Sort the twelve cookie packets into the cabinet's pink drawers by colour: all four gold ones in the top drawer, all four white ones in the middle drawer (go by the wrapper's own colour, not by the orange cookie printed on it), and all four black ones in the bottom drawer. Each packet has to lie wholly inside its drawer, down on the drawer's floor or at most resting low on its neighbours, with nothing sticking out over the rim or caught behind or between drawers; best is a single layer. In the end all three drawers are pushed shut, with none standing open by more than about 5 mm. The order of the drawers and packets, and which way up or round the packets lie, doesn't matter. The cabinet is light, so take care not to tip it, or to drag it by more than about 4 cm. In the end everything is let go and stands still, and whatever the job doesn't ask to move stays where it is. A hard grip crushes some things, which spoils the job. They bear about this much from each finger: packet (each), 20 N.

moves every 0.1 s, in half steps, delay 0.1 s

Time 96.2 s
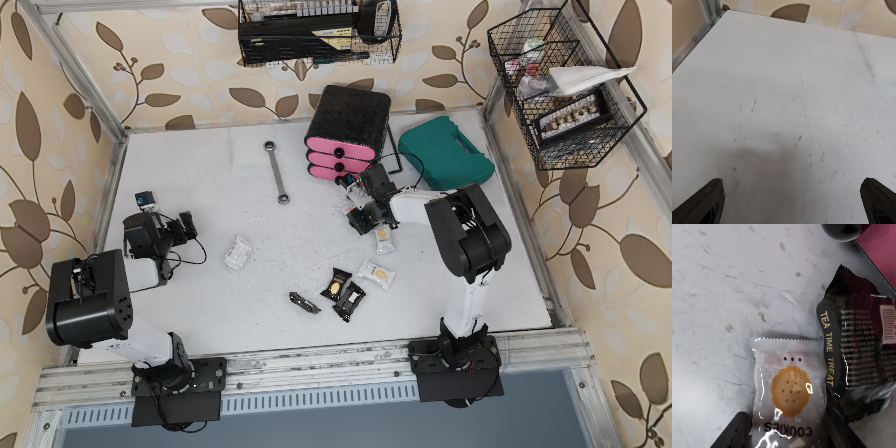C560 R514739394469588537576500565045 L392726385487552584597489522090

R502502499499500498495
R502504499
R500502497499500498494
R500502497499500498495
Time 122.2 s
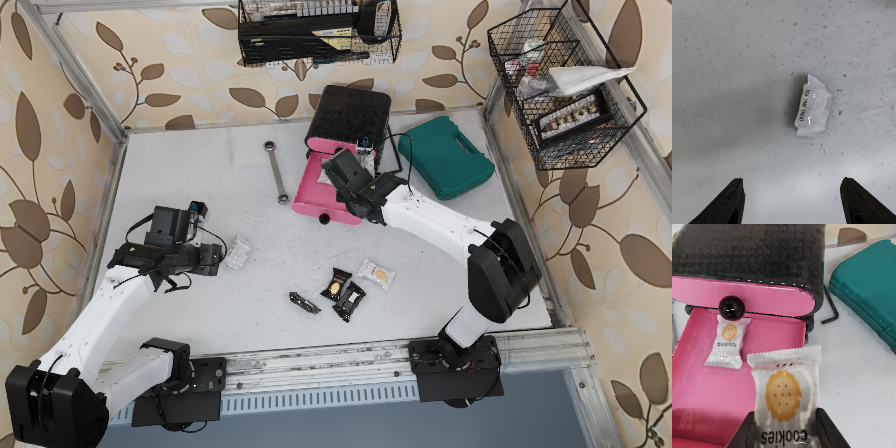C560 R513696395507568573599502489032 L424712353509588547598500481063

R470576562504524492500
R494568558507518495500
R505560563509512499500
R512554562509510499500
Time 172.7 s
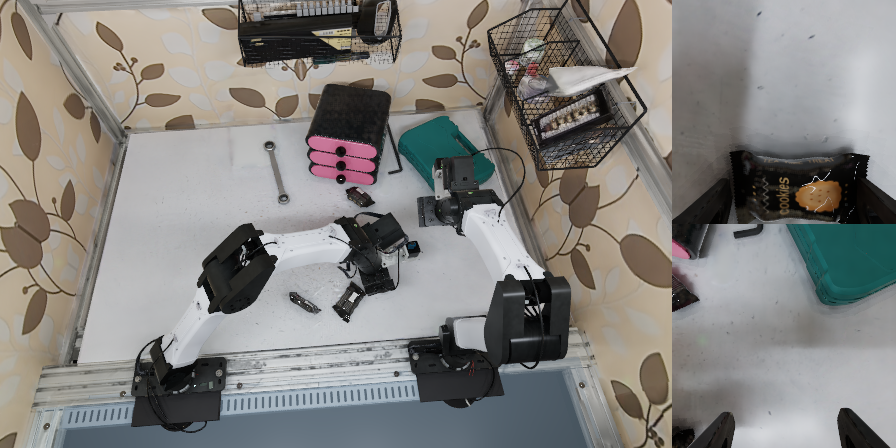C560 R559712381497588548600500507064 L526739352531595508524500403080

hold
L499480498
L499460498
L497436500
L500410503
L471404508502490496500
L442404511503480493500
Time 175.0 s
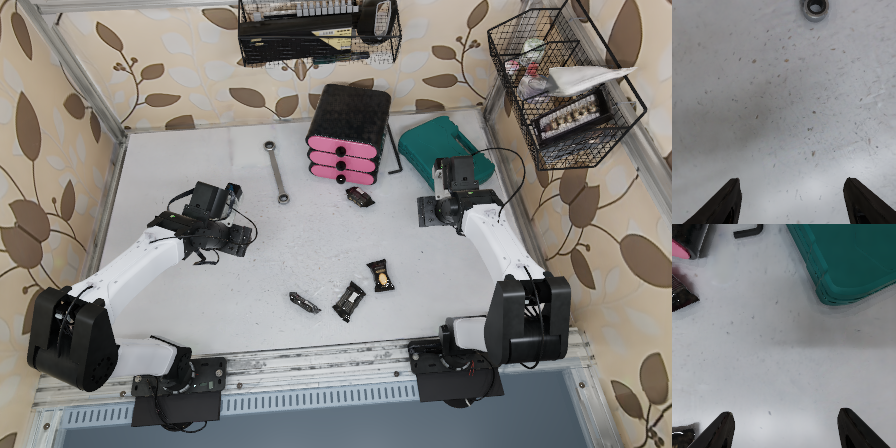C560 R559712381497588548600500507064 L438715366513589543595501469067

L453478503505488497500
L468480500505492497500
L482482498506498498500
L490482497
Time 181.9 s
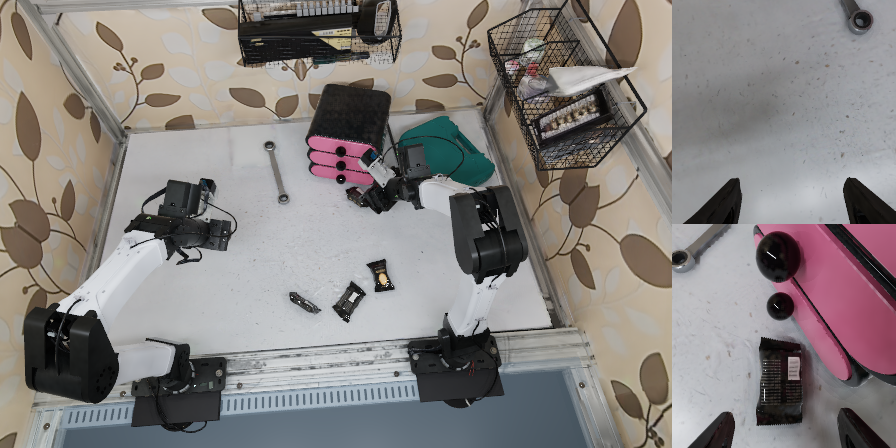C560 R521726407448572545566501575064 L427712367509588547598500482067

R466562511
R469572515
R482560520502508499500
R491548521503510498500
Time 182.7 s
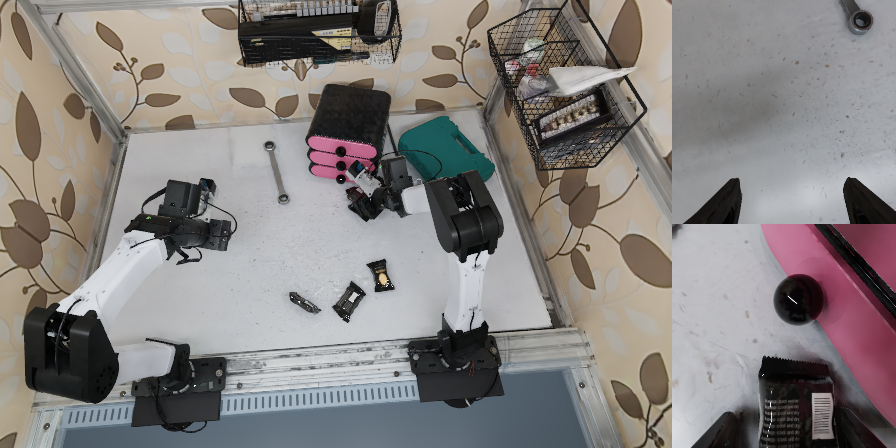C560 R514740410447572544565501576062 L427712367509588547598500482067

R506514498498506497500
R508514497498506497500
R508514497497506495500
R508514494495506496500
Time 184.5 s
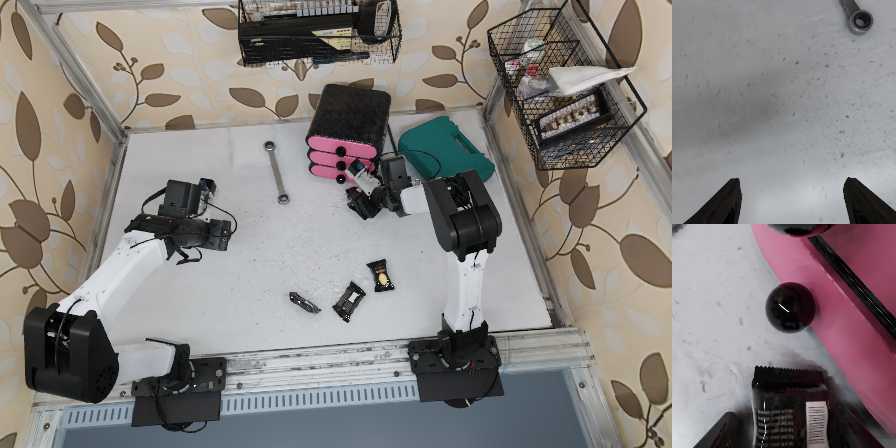C560 R513740411447571546567501575058 L427712367509588547598500482067

R507502495498502497495
R508502497499502498494
R509500499
R507500500499502498495
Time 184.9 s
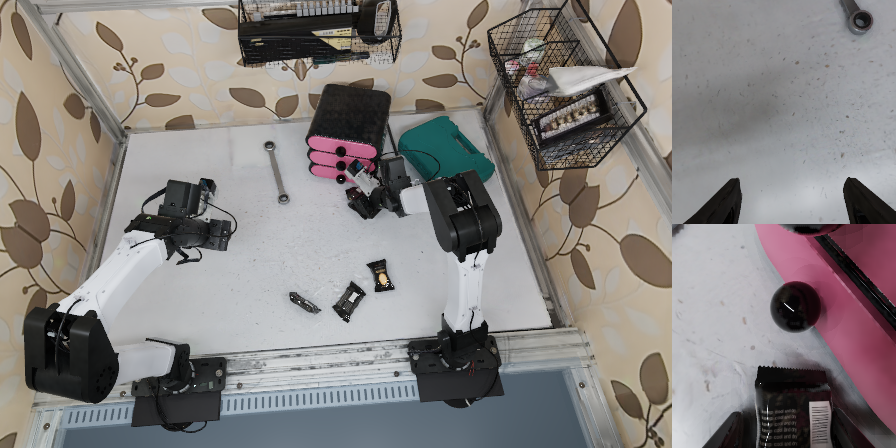C560 R513740411447571546566501575052 L427712367509588547598500482067

R504502499
R503500500500500500495
R503500500
R502500499500500500494
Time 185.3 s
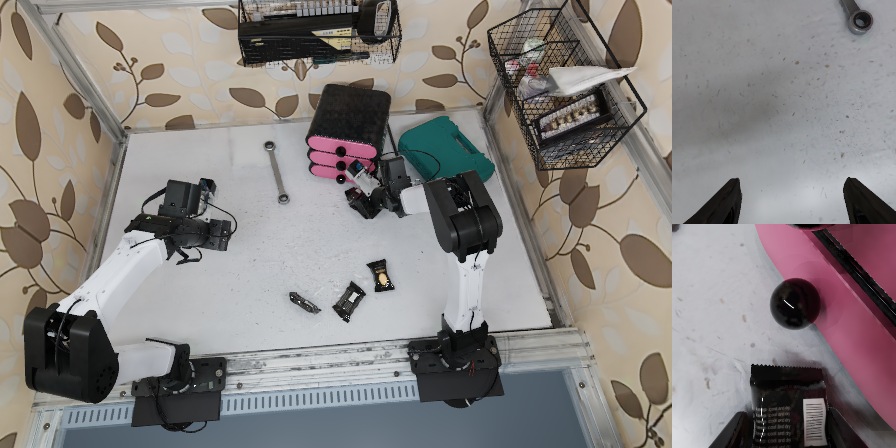C560 R513740410448572546567501575046 L427712367509588547598500482067

R499502498
R499500498500500500494
R498500501
R498500501500500500494
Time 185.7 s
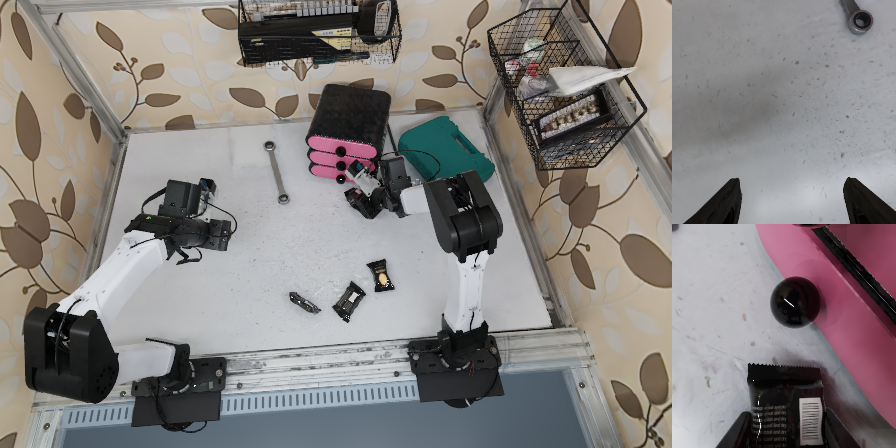C560 R513740410448572546567501575040 L427712367509588547598500482067

hold
R498500501500500500494
R500500503500500500495
R502490499500500500495
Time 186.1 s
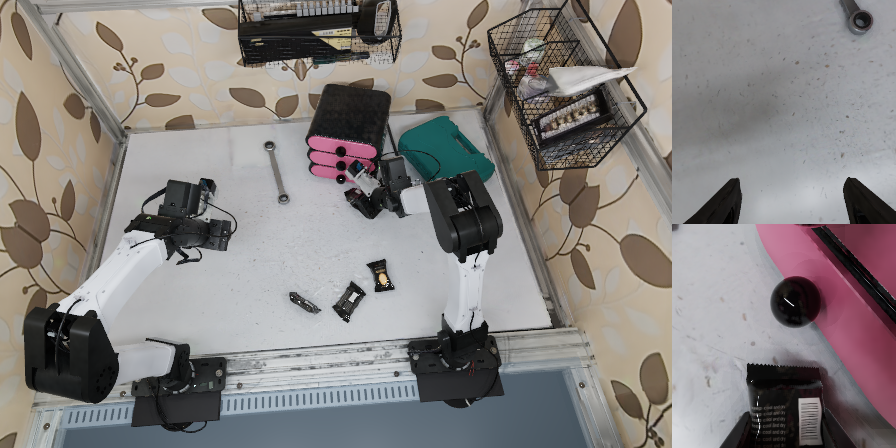C560 R513740410448572546567501575037 L427712367509588547598500482067

R507482495500500500507
R510464490
R512446486
R517420483
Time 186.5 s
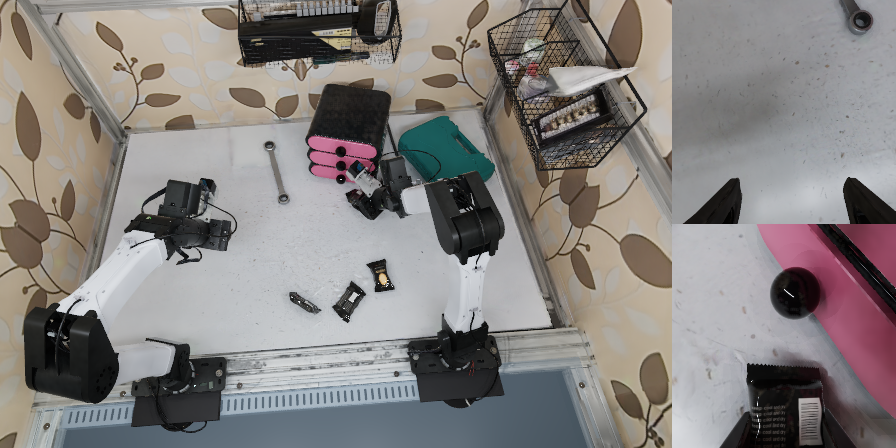C560 R514740409450574545567501574037 L427712367509588547598500482067

R516394489507496507500
R509386499514496510500
R501392504516494513500
R490420510514494512500
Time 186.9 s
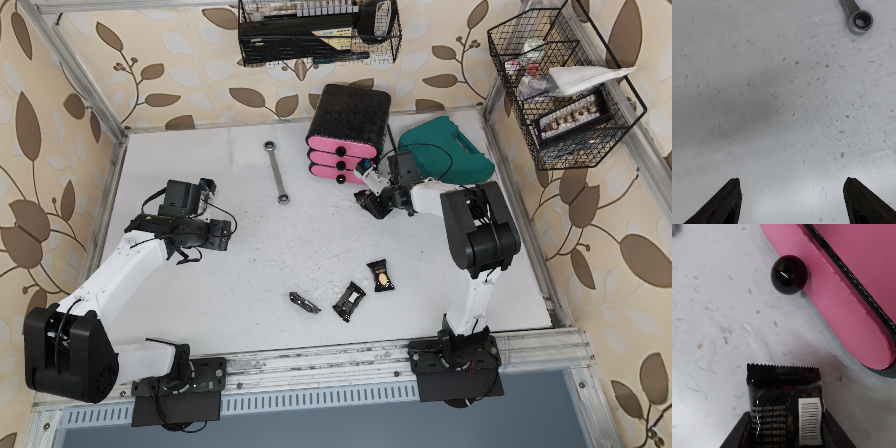C560 R520732404454578542569501573037 L427712367509588547598500482067

R485440513514492512500
R479446519515492514500
R478442525518492515500
R478440528520494515500
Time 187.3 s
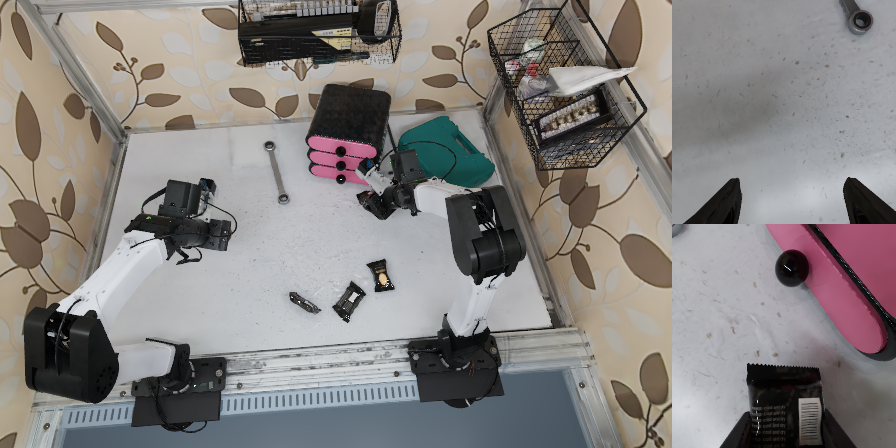C560 R522731402455580540569502573037 L427712367509588547598500482067

R477438531520494515500
R477440531520494515500
R481448528518496512500
R487466519513496508500
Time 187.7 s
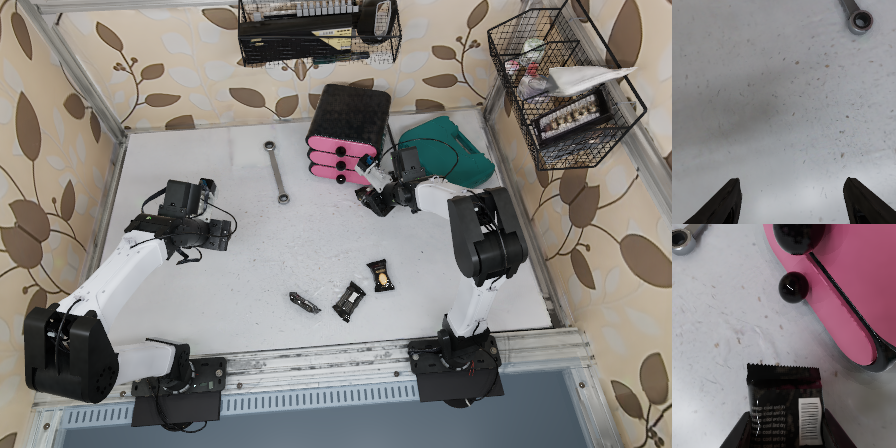C560 R520728403452577542568502574037 L427712367509588547598500482067

R494486509505498504500
hold
R500504500
R502506499
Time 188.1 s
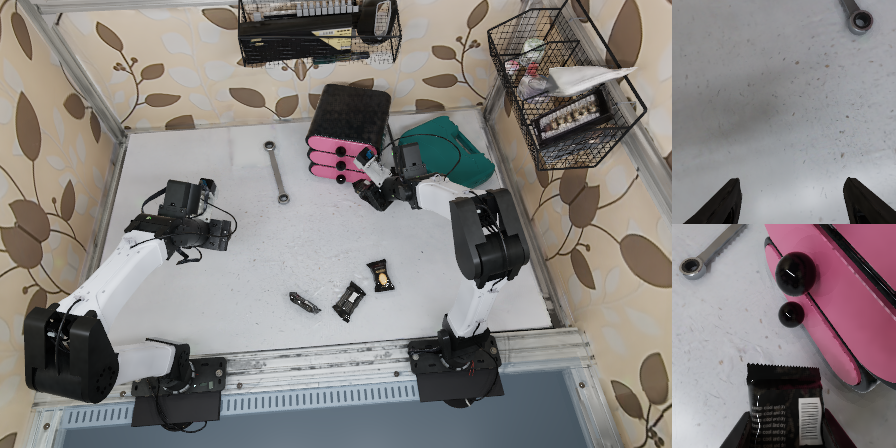C560 R518723405448572545566501575037 L427712367509588547598500482067

R502506499
R502506499
R502506499
R502506499
R502506499
R502506499
R502506499
R512506496499510498500 L513504508504500499500
R521508492500516500500 L529508517509498499500
R541512486500532500500 L559516535519496499500
R557510477500544500500 L579528547526492499500
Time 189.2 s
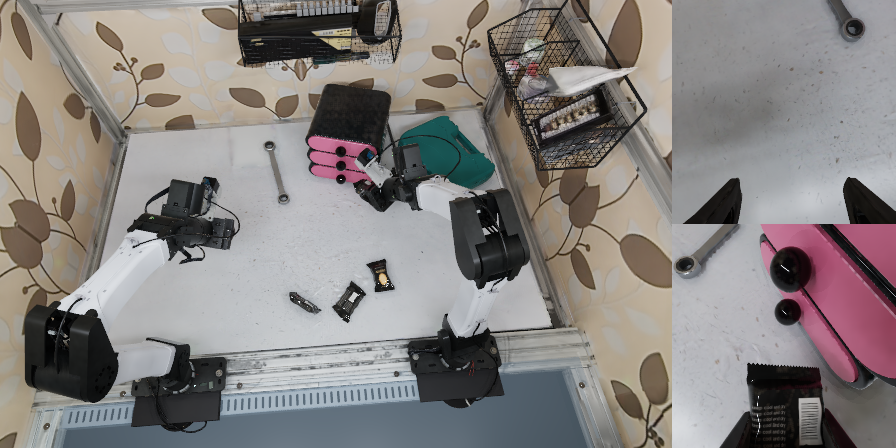C560 R520724405450573547569501573037 L430712369510586550598500481067

R574502477501560502500 L603538562535486497495
R585498482504570502500 L611538578544480496495
R591500483504576502500 L620530594553476492493
R592504482504576502500 L620522601559474490495
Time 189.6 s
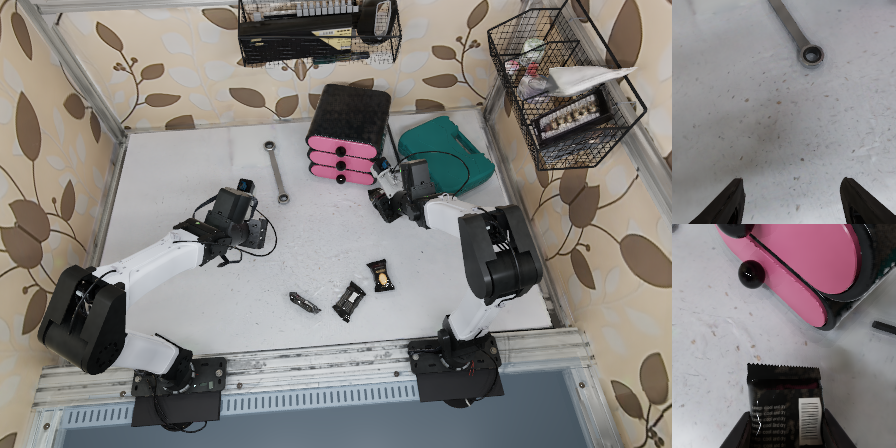C560 R530726399464574557585500553037 L449720376510579560598503479062

R583504486504570502500 L621512606562472488494
R574502487506562501500 L626498610566474486500
R559500493506548501500 L631484613571474482495
R545498495504538499500 L630484609569474481500
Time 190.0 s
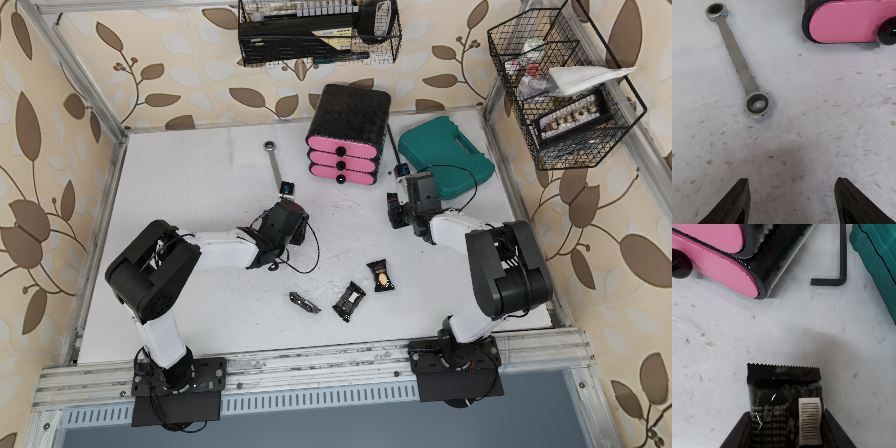C560 R540728396482574565597500526037 L471730390507563577599507485054

R529496497503524500500 L619488597565476484500
R520496498503516500500 L608492588558478486500
R514498495503510500500 L583488569549480490500
R512500496503508500500 L561488552541482493500
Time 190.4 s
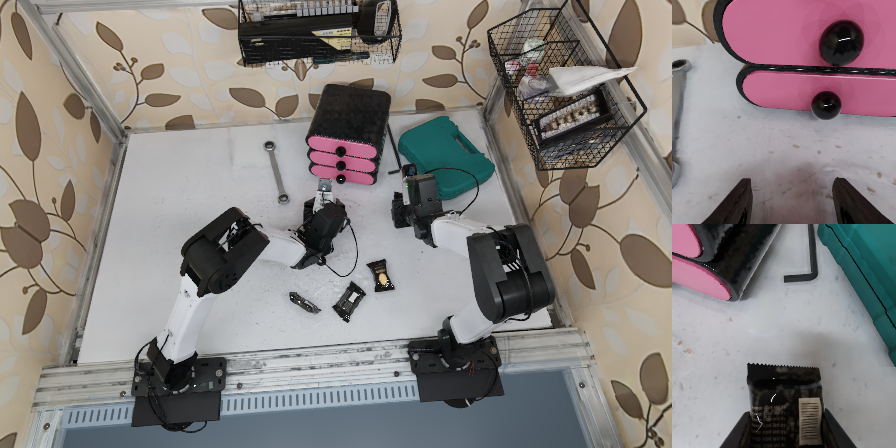C560 R544727396489573567599500517037 L494733405505539592600503493052

R511500495503508500500 L533488533529486497500
R511500495503508500500 L518492522520488501500
R508498497503506500500 L501496509511492502500
R506498501 L495502503507494503500
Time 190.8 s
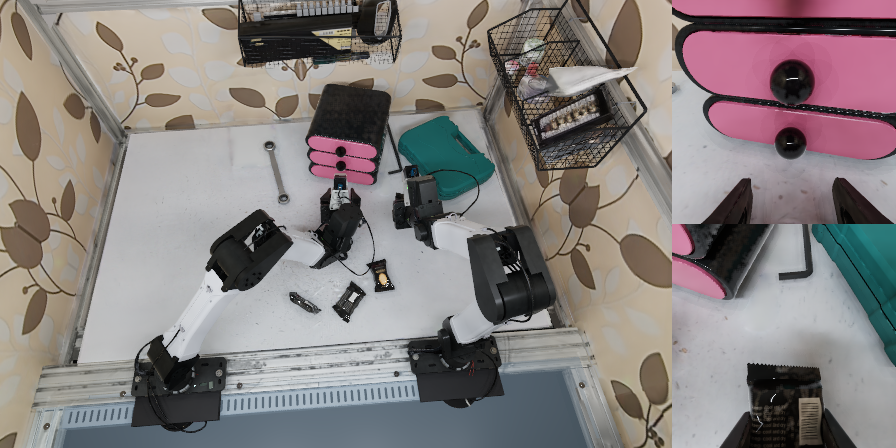C560 R545728395491573568599500514037 L501732411502525597600500498052

L493506497503496505500
L493512497502496506500
L495514496499496506500
L495516496499496506500
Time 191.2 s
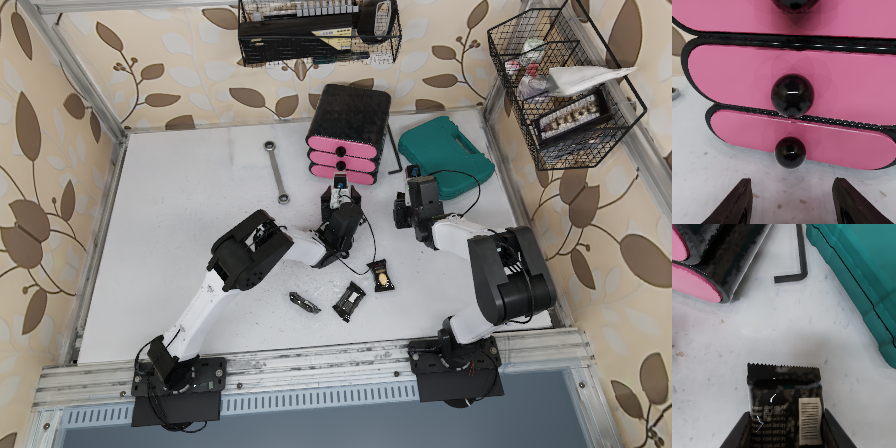C560 R545727396491572569599500513037 L501731412501523597600499500052

L495514496
L498508497
hold
hold
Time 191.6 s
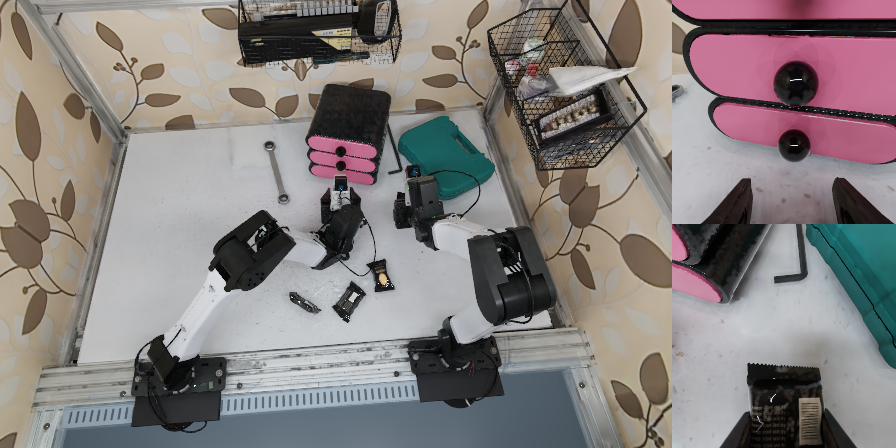C560 R545727396491572569599500513037 L501732411499523597600501501052

hold
L501506519500500500495
L502510538500500500495
L501514550500500500494
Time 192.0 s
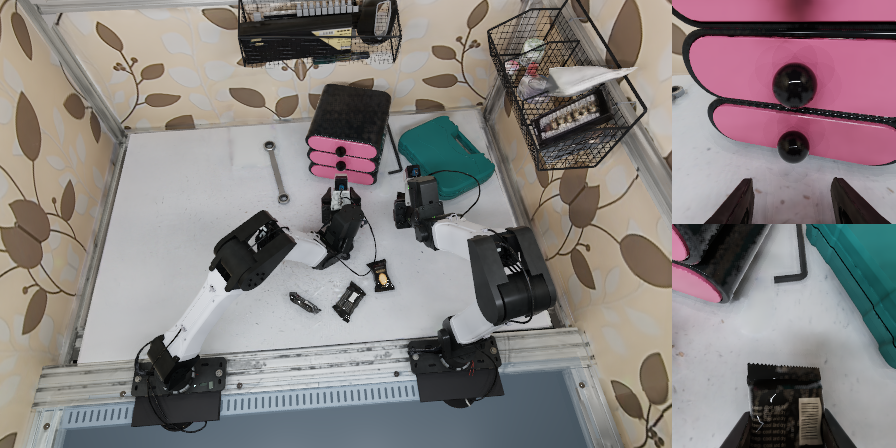C560 R545727396491572569599500513037 L501732411499522597600501501050

L495518552
L488520550
L491518546495504503500
L496514529495504503500
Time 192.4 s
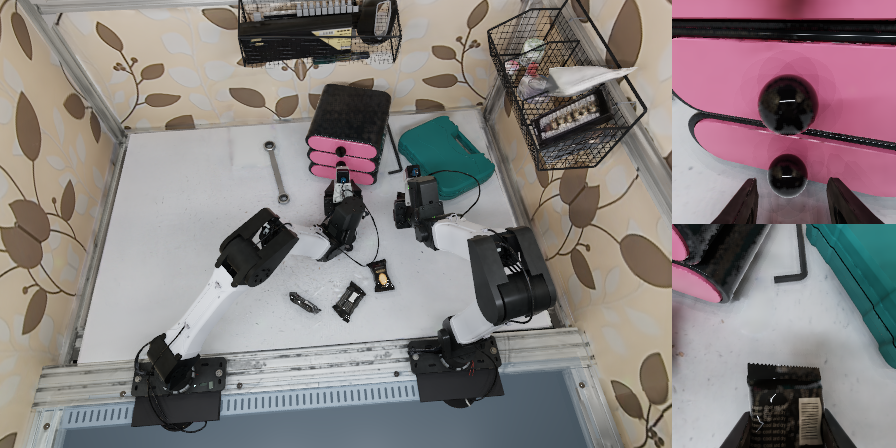C560 R545727396491572569599500513037 L502733418498521598600500502045

L498512518495504503500
L499510508497504502495
L497510507497504502495
L496510505496504501493
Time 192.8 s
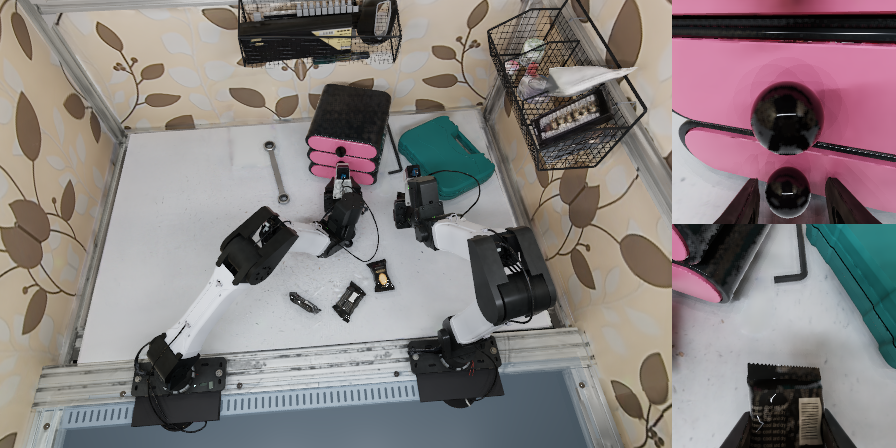C560 R545727396491572569599500513037 L502734421498521598600501502042

L496510505496502501493
L495510506496502501493
L495508503497500500493
L498504501499500498493
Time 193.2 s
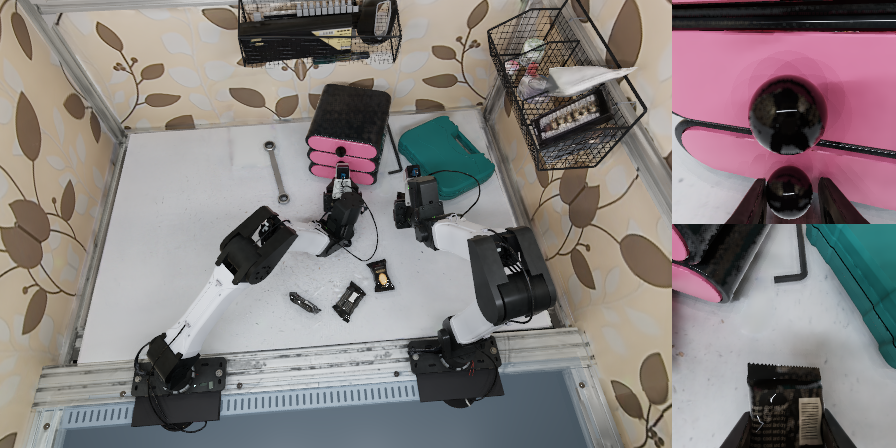C560 R545727396491572569599500513037 L502735422499523597600502501032

L500502500500500500493
L502502499500500500493
L502502499500500500495
L502502499500500500495
